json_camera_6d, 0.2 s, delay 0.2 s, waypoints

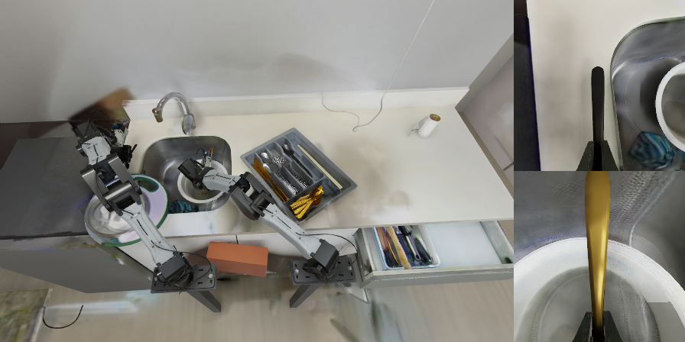R -224 6 1221, -1 -21 98, 99 12 3, 11. L -514 -61 1072, 8 4 100, 100 2 -8, 7. Camera 1122, 0 -55 -84
{"right": {"position": [-0.224, 0.006, 1.221], "rotation": [0.122, -0.971, -0.207, 0.993, 0.118, 0.031], "gripper": 0.011}, "left": {"position": [-0.514, -0.061, 1.072], "rotation": [0.027, -0.999, 0.037, 0.996, 0.024, -0.084], "gripper": 0.007}}

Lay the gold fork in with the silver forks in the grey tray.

{"right": {"position": [-0.223, -0.036, 1.132], "rotation": [0.143, -0.963, -0.228, 0.988, 0.128, 0.082], "gripper": 0.000}, "left": {"position": [-0.489, -0.064, 1.025], "rotation": [0.049, -0.999, 0.006, 0.998, 0.049, -0.042], "gripper": 0.000}}
